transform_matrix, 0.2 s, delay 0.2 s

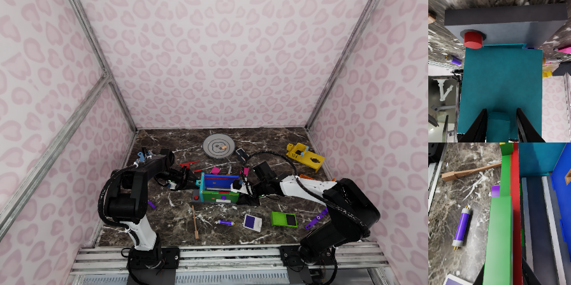R 216 -49 63, -5 71 -70, 99 -3 -10, 24. L 277 139 106, -7 -84 -53, 100 -8 -1, 35. Camera -140 64 874, 66 -1 -75, -2 -100 0
right matrix: 0.089 0.995 -0.048 0.216 0.702 -0.029 0.712 -0.049 0.707 -0.097 -0.701 0.063; gripper: 0.024
left matrix: 0.030 0.997 -0.074 0.277 0.531 -0.078 -0.844 0.139 -0.847 -0.014 -0.532 0.106; gripper: 0.035

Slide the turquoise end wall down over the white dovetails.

right matrix: 0.054 0.998 -0.023 0.224 0.672 -0.020 0.740 -0.043 0.738 -0.056 -0.672 0.074
left matrix: 0.034 0.997 -0.071 0.279 0.524 -0.078 -0.848 0.138 -0.851 -0.008 -0.525 0.109; gripper: 0.036
